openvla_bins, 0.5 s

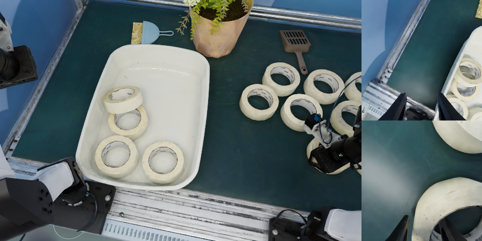R 389 107 762, -11 30 95, 88 -40 23, 38. L -355 -104 607, -14 0 99, 95 -28 14, 42. Camera 746, 0 -47 -88

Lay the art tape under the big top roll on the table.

113 102 88 128 123 119 107 128 128 128 128 128 128 114
